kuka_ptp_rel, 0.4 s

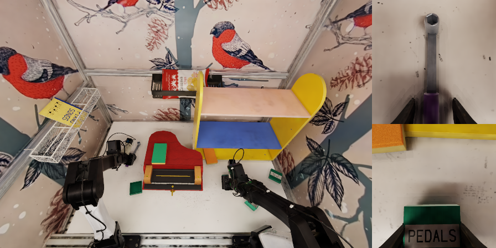R joints 20 77 31 -15 9 15, 282 -233 40, 50 2 -87, 4 -100 0, 64. L joints 11 110 57 -3 16 20, 435 345 16, 56 -15 -81, -24 -97 1, 46. Camera -50 21 875, 67 -1 -75, 0 -100 2

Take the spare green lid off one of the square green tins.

R: PTP_REL {A1 -3.10, A2 -4.23, A3 11.53, A4 -16.97, A5 4.28, A6 7.07}
R: GRIP(22.9)
L: PTP_REL {A1 0.06, A2 0.11, A3 -0.04, A4 0.05, A5 0.10, A6 0.16}
L: GRIP(46.4)
